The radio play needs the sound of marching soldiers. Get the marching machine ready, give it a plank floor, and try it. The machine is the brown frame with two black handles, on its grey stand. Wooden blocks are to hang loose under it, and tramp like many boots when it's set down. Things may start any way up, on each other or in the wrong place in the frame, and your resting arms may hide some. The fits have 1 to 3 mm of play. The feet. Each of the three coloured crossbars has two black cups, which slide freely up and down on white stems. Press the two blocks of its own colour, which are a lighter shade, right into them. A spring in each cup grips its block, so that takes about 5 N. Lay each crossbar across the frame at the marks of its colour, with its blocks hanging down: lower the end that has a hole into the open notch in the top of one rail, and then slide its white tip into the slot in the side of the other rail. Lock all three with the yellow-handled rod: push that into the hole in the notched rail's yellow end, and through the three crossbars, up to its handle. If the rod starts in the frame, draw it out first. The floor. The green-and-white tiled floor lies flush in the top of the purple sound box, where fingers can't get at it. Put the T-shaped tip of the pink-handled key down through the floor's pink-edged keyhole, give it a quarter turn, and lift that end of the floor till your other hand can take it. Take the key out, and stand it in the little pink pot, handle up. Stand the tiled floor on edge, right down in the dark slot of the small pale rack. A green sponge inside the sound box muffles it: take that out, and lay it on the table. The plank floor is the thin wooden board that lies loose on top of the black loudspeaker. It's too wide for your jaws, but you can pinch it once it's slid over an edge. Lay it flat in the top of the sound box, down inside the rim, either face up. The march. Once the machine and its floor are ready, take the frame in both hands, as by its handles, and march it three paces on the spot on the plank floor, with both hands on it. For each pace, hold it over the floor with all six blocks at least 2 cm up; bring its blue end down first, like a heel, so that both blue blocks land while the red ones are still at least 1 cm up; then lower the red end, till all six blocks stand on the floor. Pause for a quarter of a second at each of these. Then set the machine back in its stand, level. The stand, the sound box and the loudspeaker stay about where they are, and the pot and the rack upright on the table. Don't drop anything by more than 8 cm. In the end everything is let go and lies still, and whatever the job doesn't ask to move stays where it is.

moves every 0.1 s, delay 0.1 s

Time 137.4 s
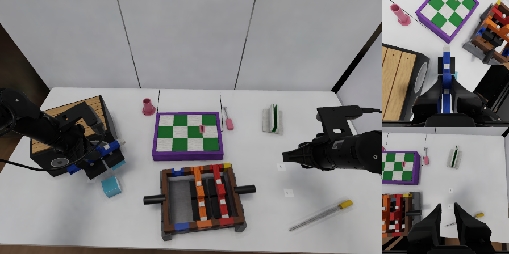C553 R569616316497589546600500506029 L439625323538592511557486419016

L491513507501507494490
L492511508501505495490
L492509508500504495490
L494508507500503496490
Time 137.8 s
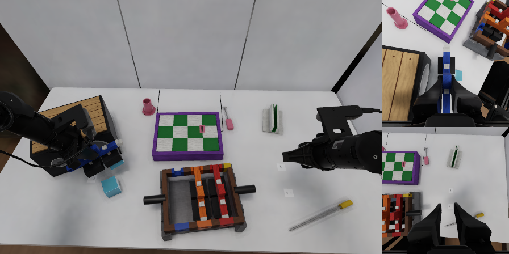C553 R569616316497589546600500506029 L436629326545589510549485414016

L495508505499503496490
L496508504499502496490
L496507504499502496490
L496507504499502496490
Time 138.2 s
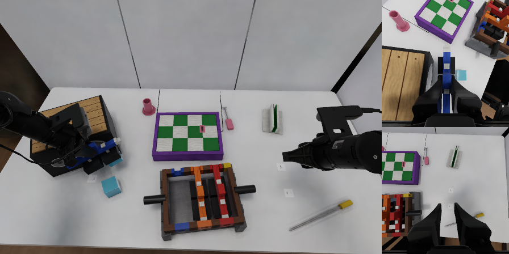C553 R569616316497589546600500506029 L434630329548587510545486412016

L498506501499501497490
L499505499498500498490
L500504498497500498490
L500504498497500498490
